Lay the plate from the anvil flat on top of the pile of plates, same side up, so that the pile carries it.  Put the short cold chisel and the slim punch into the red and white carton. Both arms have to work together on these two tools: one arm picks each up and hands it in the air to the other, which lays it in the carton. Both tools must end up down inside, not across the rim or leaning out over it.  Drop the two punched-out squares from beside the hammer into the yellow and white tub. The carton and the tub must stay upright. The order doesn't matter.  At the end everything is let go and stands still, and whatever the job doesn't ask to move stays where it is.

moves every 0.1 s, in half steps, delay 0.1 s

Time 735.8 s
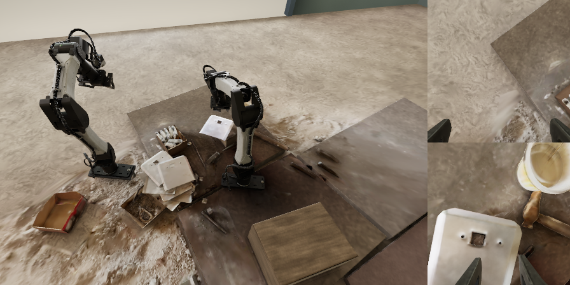C549 R515687465523592531597479491037 L370650464504589545600500493094

R485486441503454466500
R487488445505454465500
R489490447505454465500
R493490446507454465500
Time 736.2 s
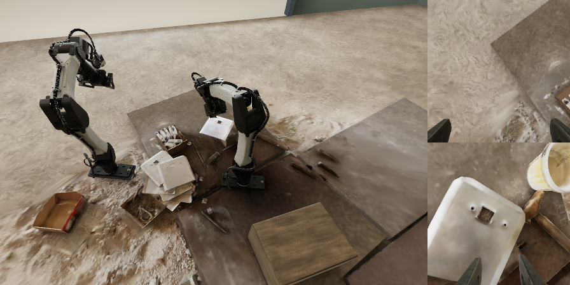C549 R509686456527589537593466515037 L370650464504589545600500493094

R495490448509454465500
R497490450509454465500
R500490452509456465500
R502492456511456465500
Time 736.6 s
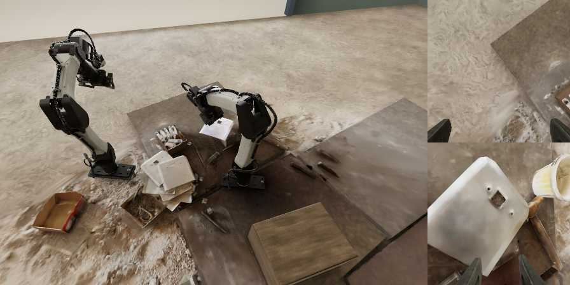C549 R505686448529584546580453536038 L370650464504589545600500493094

R506492455511456465500
R508494457513456467500
R508492459513456467500
R510494461515456466500
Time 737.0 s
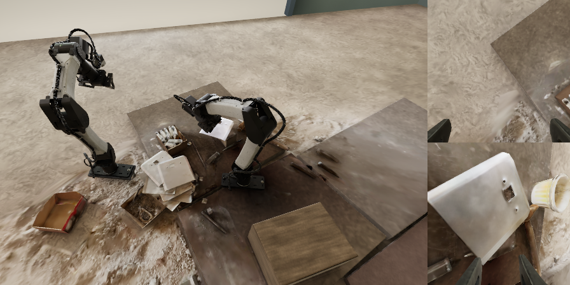C549 R503686440528579555562441552038 L370650464504589545600500493094

R511494463515458466500
R514494477514470473500
R514492481514474475500
R514494483514476477500
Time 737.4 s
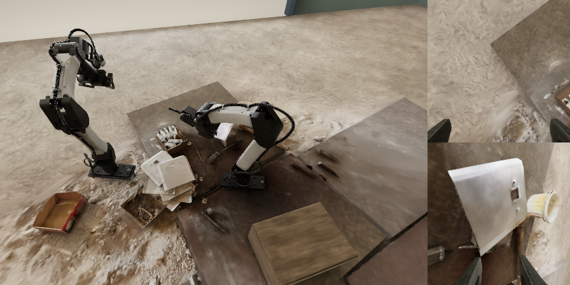C549 R502686434524573564542433560038 L370650464504589545600500493094

R514496479514474477500
R517496486512482483500
R517494490512484483500
R515496491512484483500
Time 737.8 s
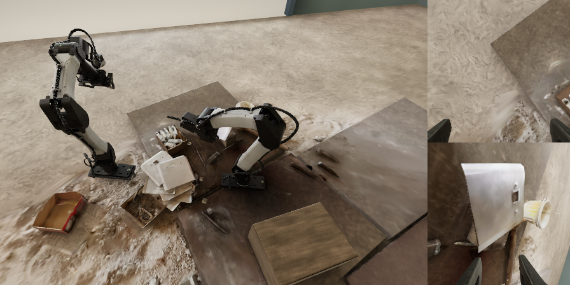C549 R502687431522569569530428562038 L370650464504589545600500493094

R515498485512480481500
R515496489510484483500
R515496493511486485500
R516496495511488487500
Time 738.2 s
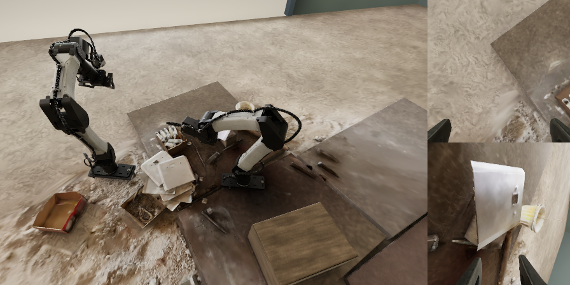C549 R501687429519565573520424562038 L370650464504589545600500493094

R518498494509490487500
R516496497507494491500
R516494501507498493500
R516496501507498493500
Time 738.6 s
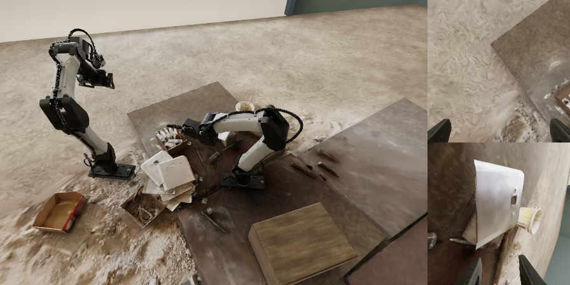C549 R501687428518564575515423562038 L370650464504589545600500493094

R516496501507498493500
R516496499507498493500
R512498499506498495500
R508498499
